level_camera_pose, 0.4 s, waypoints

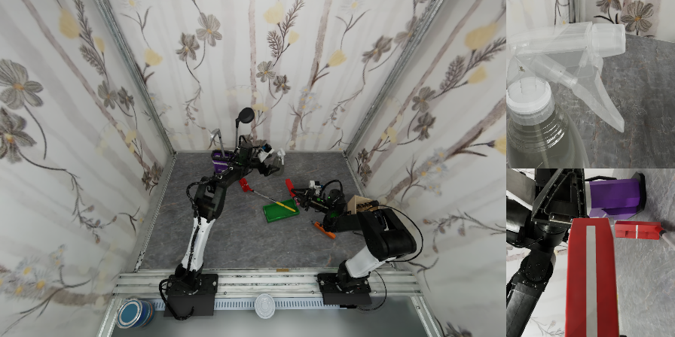R 196 739 456, -84 9 54, 6 100 -8, 27. L 116 744 646, 91 30 29, 31 -4 -95, 96. Camera 897, 1 78 63, 100 -1 0
R549685364416509554506600492027 L529686411591530529531496405096

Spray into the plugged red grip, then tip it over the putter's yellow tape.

R551694350408515537510598484000 L528680410592527529530500405097
